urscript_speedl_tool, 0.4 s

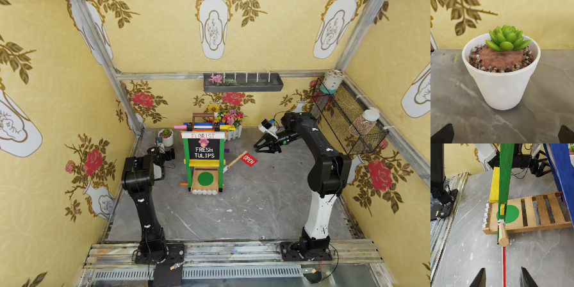R 181 626 507, -90 42 -12, 0 27 96, 31. L -315 827 677, -3 31 95, 100 2 2, 94. Camera 889, -1 76 65, 100 1 0

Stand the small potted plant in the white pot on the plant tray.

speedl(in_tool([0.000, 0.000, 0.000, 0.00, 0.00, 0.00]), a=5) # right
rq_move(169) # right
speedl(in_tool([0.000, 0.001, -0.001, 0.00, 0.01, 0.01]), a=5) # left
rq_move(0) # left
